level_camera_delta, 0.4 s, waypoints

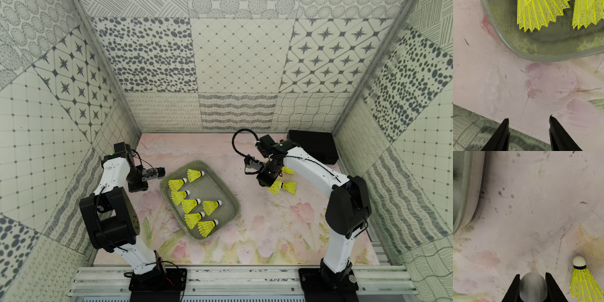R 160 751 445, -13 99 9, 58 1 81, 26. L -358 772 443, 2 98 21, 31 19 -93, 41. Camera 878, 0 77 63, 100 0 0

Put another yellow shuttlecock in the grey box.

R453507478495566495494 L500500500500500500501
